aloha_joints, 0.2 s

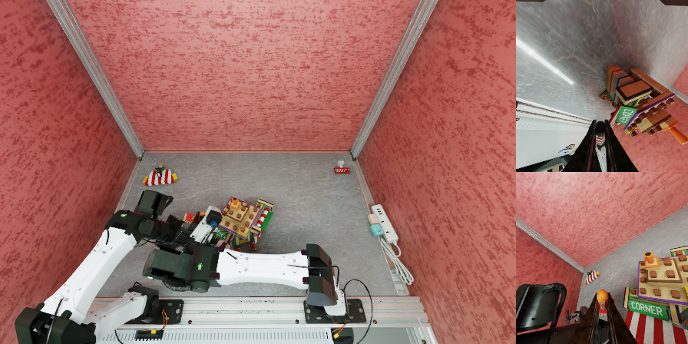R joints 85 113 108 -47 76 88, 198 125 296, 98 6 -19, -6 -82 -57, 10. L joints -13 62 52 -62 24 -76, 197 190 150, 19 -46 -87, 82 -41 40, 11. Camera -122 -36 893, 63 -1 -77, -1 -100 1
[-0.223, 1.074, 0.912, -1.087, 0.420, -1.331, 0.12, 1.485, 1.979, 1.878, -0.822, 1.334, 1.538, 0.11]

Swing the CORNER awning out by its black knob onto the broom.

[-0.225, 1.075, 0.911, -1.073, 0.422, -1.335, 0.00, 1.565, 1.972, 1.819, -0.895, 1.306, 1.623, 0.00]
